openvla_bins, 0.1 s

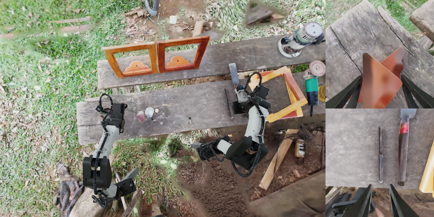R 420 -8 1009, -3 2 100, 99 -13 3, 37. L -311 46 1064, -47 -13 87, 54 -82 17, 79. Camera 1093, 0 -18 -98

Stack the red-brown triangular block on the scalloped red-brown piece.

111 128 129 127 129 133 103 128 128 128 128 128 128 255
